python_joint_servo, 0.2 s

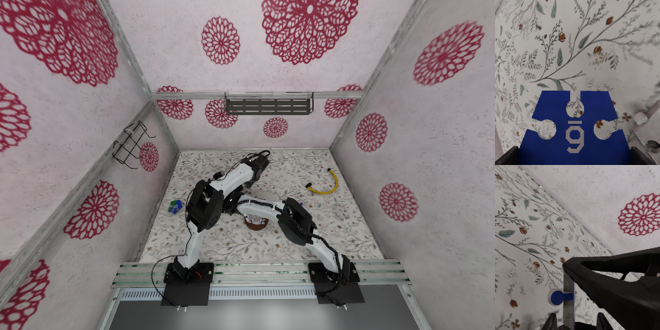R joints 61 139 112 -21 66 -4, 399 119 130, 94 -19 -29, 9 -69 72, 30. L joints -38 126 106 -60 -37 -2, 428 101 113, 50 39 -77, -37 -71 -60, 80. Camera -56 59 799, 64 0 -77, 0 -100 0
right.servo_j([1.071, 2.422, 1.958, -0.363, 1.150, -0.065])
right.gripper.move(0.030)
left.servo_j([-0.661, 2.195, 1.855, -1.045, -0.647, -0.027])
left.gripper.move(0.080)

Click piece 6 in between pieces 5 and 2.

right.servo_j([1.052, 2.445, 1.941, -0.317, 1.146, -0.084])
left.gripper.move(0.039)
